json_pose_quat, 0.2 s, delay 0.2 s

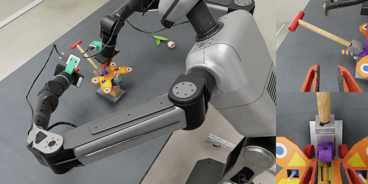R 459 -5 171, 21 3 -98, -10 -99 -5, 24. L 512 129 238, 34 -86 -38, -91 -20 -35, 18. Camera -115 694 983, 34 -58 -74, -86 -50 0
{"right": {"position": [0.459, -0.005, 0.171], "rotation": [0.019, -0.993, 0.053, -0.105], "gripper": 0.024}, "left": {"position": [0.512, 0.129, 0.238], "rotation": [0.221, 0.582, -0.591, 0.513], "gripper": 0.018}}

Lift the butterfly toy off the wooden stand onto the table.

{"right": {"position": [0.459, -0.004, 0.163], "rotation": [0.020, -0.993, 0.047, -0.102]}, "left": {"gripper": 0.019}}
